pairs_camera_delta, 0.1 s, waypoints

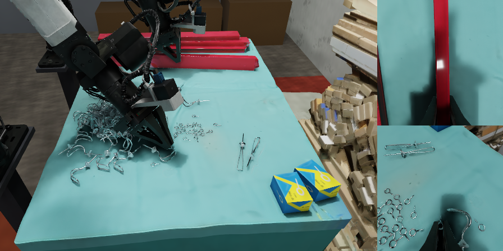R -43 31 550, 66 74 12, -50 55 -67, 7. L -32 -191 785, 39 72 58, -6 64 -76, 15. Camera 391, 0 -77 -64

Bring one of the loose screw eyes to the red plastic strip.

R: position x=+0 y=+0 z=+0 rotation rx=-0.4 ry=-0.5 rz=+0.8 grip=-5 | L: position x=-2 y=-3 z=-3 rotation rx=-0.4 ry=+4.0 rz=+1.8 grip=-5
